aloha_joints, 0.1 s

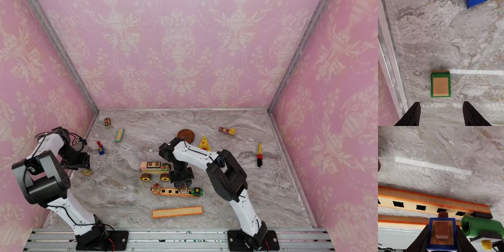R joints 49 124 98 -81 -12 35, 199 -22 52, -34 -8 -94, 22 -98 1, 31. L joints 30 107 81 -63 0 28, 298 478 64, -1 0 -100, 4 -100 0, 55. Camera -114 -57 872, 64 1 -77, 0 -100 -1
[0.524, 1.874, 1.405, -1.105, 0.001, 0.484, 0.59, 0.863, 2.160, 1.716, -1.414, -0.207, 0.611, 0.33]

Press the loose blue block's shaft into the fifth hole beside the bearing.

[0.524, 1.874, 1.405, -1.105, 0.001, 0.484, 0.59, 0.870, 2.160, 1.712, -1.409, -0.211, 0.620, 0.22]
